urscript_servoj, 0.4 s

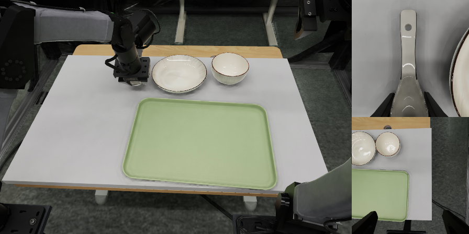R joints -12 78 99 -86 -6 -11, 276 -346 304, 45 3 -89, 1 -100 -3, 91. L joints -33 131 104 -47 -8 -32, 441 64 20, 30 -1 -95, 1 -100 1, 41. Camera -142 -105 562, 63 5 -78, 5 -100 -3
servoj([-0.2081, 1.3562, 1.7357, -1.4933, -0.1078, -0.1861]) # right
rq_move(3) # right
servoj([-0.5693, 2.2912, 1.8127, -0.8140, -0.1458, -0.5623]) # left
rq_move(141) # left

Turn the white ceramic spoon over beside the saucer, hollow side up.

servoj([-0.2083, 1.3602, 1.7358, -1.4942, -0.1055, -0.1865]) # right
rq_move(0) # right
servoj([-0.5710, 2.3021, 1.8059, -0.8174, -0.1483, -0.5602]) # left
rq_move(255) # left
